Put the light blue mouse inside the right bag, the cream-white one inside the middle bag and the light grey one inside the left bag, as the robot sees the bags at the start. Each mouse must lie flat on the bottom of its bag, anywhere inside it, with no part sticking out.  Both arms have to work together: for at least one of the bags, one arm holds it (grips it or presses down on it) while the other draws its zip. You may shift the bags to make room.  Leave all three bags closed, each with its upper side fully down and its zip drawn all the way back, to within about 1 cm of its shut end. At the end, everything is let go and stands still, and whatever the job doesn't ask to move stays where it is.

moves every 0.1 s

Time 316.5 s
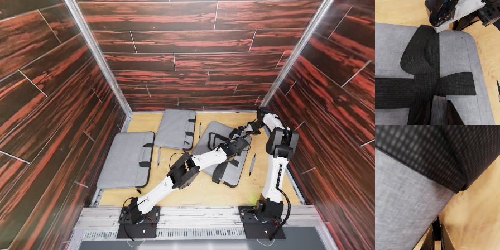C551 R618697390488598517491482598010 L582682354544564563586490450019

R501497495 L501509500
R500497495 L501509500
R500498496 L501509500
R500498496 L501509499
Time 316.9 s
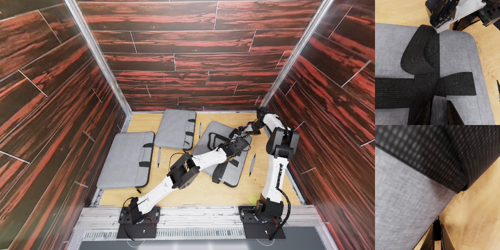C551 R618697390488598518491481598010 L582682354544564563586490450019

R500498496 L501508500
R500498496 L501509500
R500498497 L501509500
R500498497 L501509500
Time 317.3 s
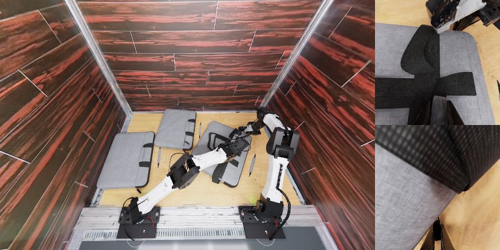C551 R618697389489598517490481598010 L582682354544564563586490450019

R500498497 L501509500
R500498497 L501509500
R500498498 L501509500
R500498498 L501509500
R500498498 L501509500
R500498498 L501509500
R500498499 L501509500
R499498499 L500509501
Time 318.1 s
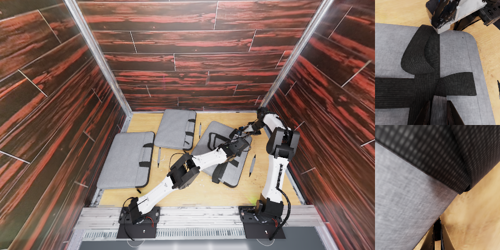C551 R619697389489598516490482598010 L582682354544564563586491450019

R499498500 L500509501
R499498500 L500509501
R499498501 L500509501
R499498501 L500509501
R499498501 L500509502
R505497498499504503491 L500509502
R511496495498508505491 L500509502
